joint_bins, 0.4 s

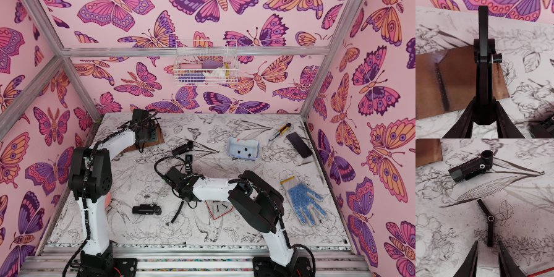R joints 57 117 73 -16 35 47, 338 32 43, 70 4 -71, 1 -100 -4, 26. L joints -9 125 95 -24 -6 -13, 552 231 68, 60 0 -80, 8 -99 6, 30. Camera -116 -51 884, 62 0 -78, 0 -100 -1

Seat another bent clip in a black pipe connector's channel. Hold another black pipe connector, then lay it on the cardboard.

128 127 127 129 127 128 73 128 136 131 128 128 128 0
